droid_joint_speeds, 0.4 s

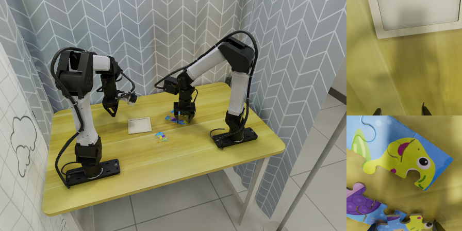R joints 45 93 49 -45 0 61, 178 -126 15, 1 2 -100, -27 -96 -3, 49. L joints -24 98 70 -63 0 81, 272 188 77, -2 2 -100, -97 25 2, 36. Camera -637 188 752, 74 -24 -63, -31 -95 0

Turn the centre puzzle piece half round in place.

[0.00, -0.08, 0.03, 0.00, 0.00, 0.00, 0.49, -0.08, -0.01, -0.01, 0.00, 0.00, 0.00, 0.62]
